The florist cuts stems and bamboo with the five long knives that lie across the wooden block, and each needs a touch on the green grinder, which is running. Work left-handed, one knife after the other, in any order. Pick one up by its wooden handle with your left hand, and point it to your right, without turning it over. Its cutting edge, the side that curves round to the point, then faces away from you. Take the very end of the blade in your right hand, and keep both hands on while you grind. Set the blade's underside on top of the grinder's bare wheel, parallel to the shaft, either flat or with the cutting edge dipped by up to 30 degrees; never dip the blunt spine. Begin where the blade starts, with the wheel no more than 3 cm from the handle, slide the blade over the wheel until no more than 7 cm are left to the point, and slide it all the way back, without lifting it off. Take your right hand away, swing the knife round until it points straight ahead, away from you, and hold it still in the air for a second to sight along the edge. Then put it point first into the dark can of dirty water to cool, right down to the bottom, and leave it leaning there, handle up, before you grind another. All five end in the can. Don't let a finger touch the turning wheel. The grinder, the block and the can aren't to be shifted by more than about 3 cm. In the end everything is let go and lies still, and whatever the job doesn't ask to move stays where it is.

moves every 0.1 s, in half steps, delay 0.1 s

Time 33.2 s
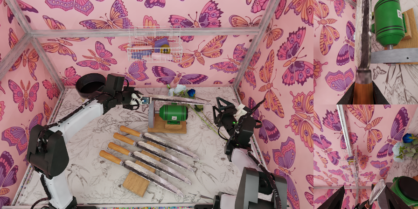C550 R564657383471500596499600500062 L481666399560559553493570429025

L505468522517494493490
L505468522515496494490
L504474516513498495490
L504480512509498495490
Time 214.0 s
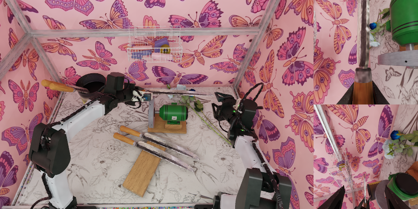C550 R563656388470522593499597477062 L482662406560549563497580440025

hold
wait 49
R497502511499502498500
R493502522501502497500
R487504540
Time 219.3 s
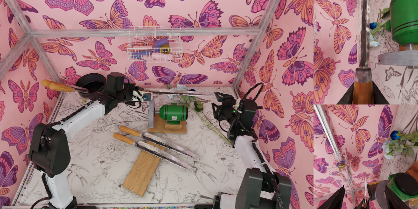C550 R563656389470522593499597476062 L482662406560549563497580440025

R487502557505504497500
R488494556508504498500
R494488548508504498500
R500482531508504498500
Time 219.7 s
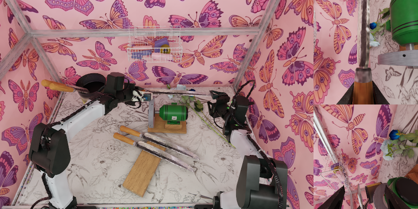C550 R560660396470524592500597475062 L482662406560549563497580440025

R503478519509504500500
R503480510507504501500
R501484506506502499500
R501488506504502500460
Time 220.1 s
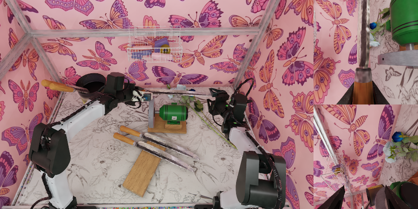C550 R560659398471522593500597477062 L482662406560549563497580440025

R500488504504500500460
R500490504503500501460
R500492504502500499477
R499494503502500499490
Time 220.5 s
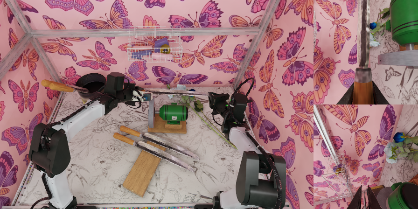C550 R560658398471521593500598478006 L482662406560549563498580440025

hold
hold
hold
R499512503 L499514503
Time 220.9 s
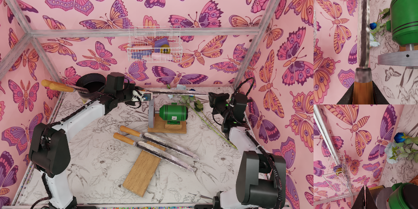C550 R560658399471521593500598478003 L482662406560549563498580440025

R498526505498500501498 L499526503
R498546505 L497544504
R498564505 L497562504498500501490
R503570501 L499566503
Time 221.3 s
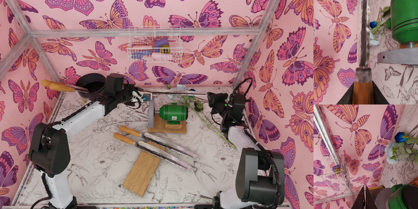C550 R559660400470520593501598479003 L481664406559549564499580440025

R504566500495502503498 L502564504
R507544496 L505544504
R509526495 L505526504
R510516493 L506516503
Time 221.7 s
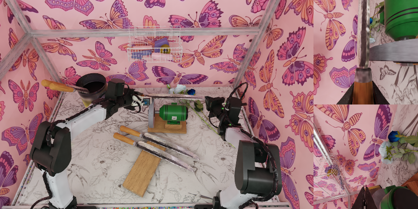C550 R558668401469522593500597477003 L480671407558551564499579438025

R509516491 L505516502
R509520491 L504518500
R508522489495502503498 L504518500
R504520491495502503498 L502514499
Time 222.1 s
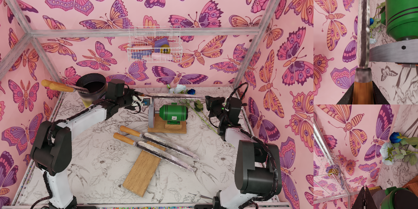C550 R559668401470520593501598479003 L481672407559549564500580439025

R502514495 L500506500
R501506497
hold
hold
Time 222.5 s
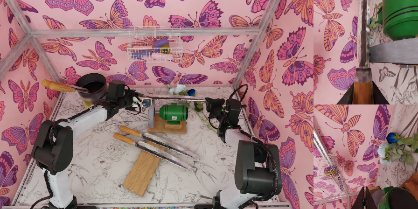C550 R559669400471522593501597478003 L481674407559550563499579438025

hold
hold
hold
hold
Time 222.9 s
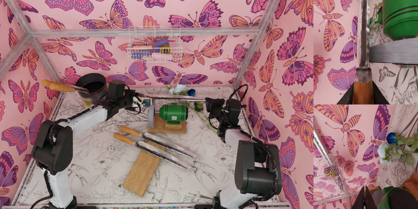C550 R559669400471522593501597478003 L481674407559550563499579438025

hold
hold
hold
hold
